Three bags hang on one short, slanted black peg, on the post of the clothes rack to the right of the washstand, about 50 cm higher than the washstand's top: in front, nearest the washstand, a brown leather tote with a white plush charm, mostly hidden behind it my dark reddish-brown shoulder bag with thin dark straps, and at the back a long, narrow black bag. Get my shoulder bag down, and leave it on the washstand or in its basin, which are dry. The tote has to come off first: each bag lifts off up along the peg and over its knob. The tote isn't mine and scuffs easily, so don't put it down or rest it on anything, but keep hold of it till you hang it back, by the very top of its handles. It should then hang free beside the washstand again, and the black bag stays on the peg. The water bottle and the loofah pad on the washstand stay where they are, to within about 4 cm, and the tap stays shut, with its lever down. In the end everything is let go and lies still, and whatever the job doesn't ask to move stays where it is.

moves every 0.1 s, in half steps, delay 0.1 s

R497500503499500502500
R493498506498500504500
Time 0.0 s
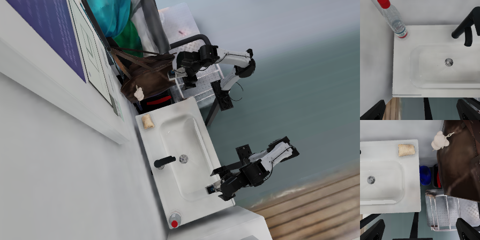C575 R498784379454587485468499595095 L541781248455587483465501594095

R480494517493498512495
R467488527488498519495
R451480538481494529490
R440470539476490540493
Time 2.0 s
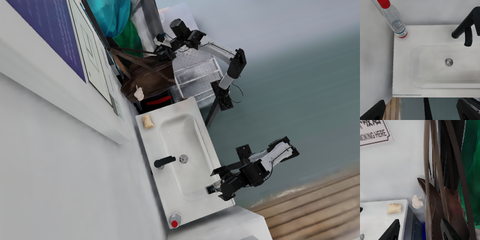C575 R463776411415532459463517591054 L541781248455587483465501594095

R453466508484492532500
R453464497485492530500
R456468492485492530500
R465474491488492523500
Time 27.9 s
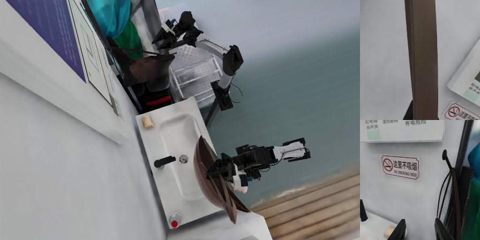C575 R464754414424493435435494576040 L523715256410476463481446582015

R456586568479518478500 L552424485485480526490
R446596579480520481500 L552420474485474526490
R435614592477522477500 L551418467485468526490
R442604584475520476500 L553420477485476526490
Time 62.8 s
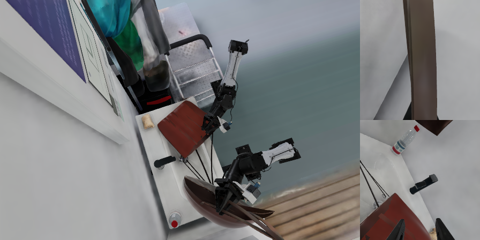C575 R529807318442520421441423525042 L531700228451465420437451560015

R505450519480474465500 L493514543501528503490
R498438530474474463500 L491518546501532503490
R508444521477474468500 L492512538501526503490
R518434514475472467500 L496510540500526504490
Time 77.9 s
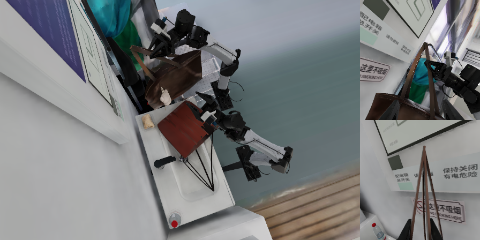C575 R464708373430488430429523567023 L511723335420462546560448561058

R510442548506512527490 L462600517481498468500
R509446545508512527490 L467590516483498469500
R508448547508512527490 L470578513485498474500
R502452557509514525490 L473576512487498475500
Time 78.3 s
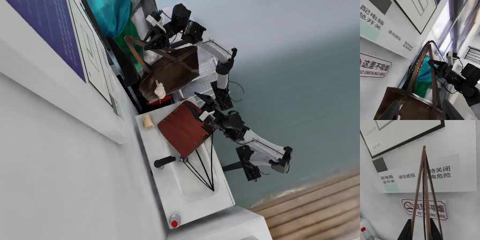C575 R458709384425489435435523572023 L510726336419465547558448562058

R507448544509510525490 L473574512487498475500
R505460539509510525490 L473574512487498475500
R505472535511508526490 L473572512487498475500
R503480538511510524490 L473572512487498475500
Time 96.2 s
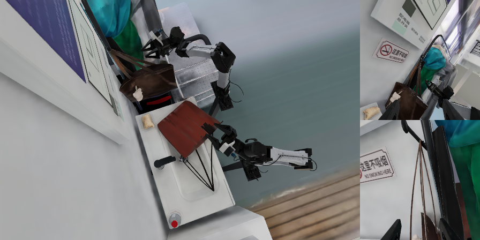C575 R448774415413488452451523584051 L531738306416477548552445565058

hold
hold
hold
hold
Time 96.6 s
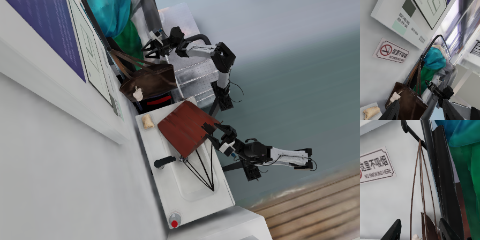C575 R448774415413488452451523584051 L531738306416477548552445565058

hold
hold
hold
hold
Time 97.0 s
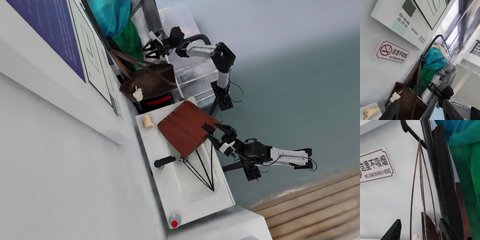C575 R448774415413489452451523584051 L531738306416477548552445565058

hold
hold
hold
hold
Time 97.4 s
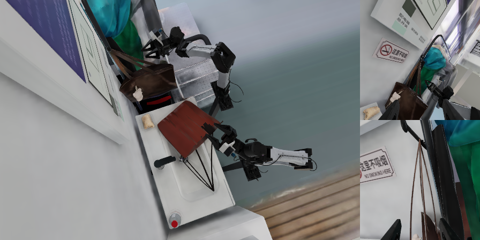C575 R448774415413489452451523584051 L531738306416477548552445565058

done
